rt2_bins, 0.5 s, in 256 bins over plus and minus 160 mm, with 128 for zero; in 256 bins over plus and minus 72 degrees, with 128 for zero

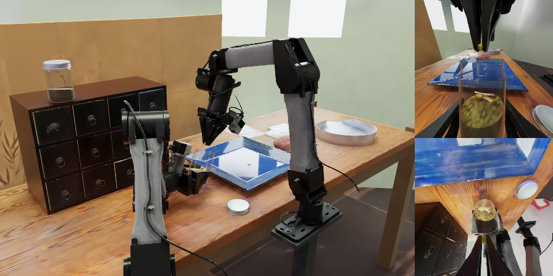R 318 -168 154, -3 40 -92, -99 9 7, 8. L 313 -128 69, 6 -100 -2, -100 -6 2, 63. Camera -430 494 559, 70 -62 -37, -66 -75 0

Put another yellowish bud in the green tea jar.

0 127 135 111 128 128 128 237 128 128 128 128 128 128 193
